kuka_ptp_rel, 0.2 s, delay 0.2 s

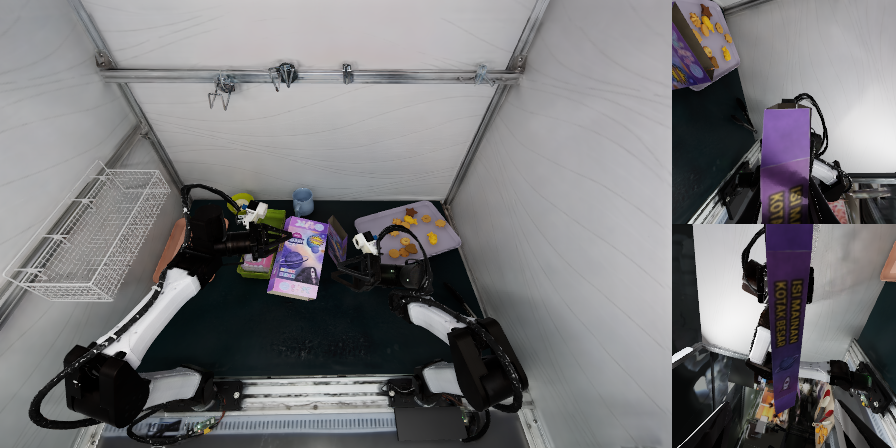R joints 18 77 29 78 -70 108, 221 -66 314, -1 98 18, 19 18 -97, 70. L joints -17 74 62 -5 59 -63, 299 69 348, 23 -96 -14, -17 -19 97, 27. Camera -125 -41 927, 63 -2 -78, -2 -100 1

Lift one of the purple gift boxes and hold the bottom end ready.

R: PTP_REL {A1 3.65, A2 0.42, A3 2.14, A4 -7.04, A5 4.65, A6 -3.58}
R: GRIP(70.5)
L: PTP_REL {A1 -0.02, A2 -0.02, A3 -0.01, A4 -0.15, A5 0.15, A6 0.01}
L: GRIP(21.8)
